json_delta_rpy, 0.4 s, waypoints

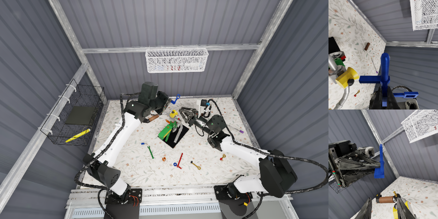R 343 -29 330, 59 79 19, 76 -45 -47, 36. L 382 37 366, 61 -62 -49, 24 -45 86, 8. Camera -118 74 898, 64 -1 -77, -3 -100 -1

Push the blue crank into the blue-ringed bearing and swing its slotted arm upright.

{"right": {"position": {"x": 0.3, "y": -0.9, "z": 11.9}, "rotation": {"roll": 1.5, "pitch": -2.2, "yaw": -0.8}}, "left": {"position": {"x": 0.0, "y": 0.2, "z": -3.7}, "rotation": {"roll": 0.4, "pitch": 0.4, "yaw": 0.2}, "grip": 0.00}}
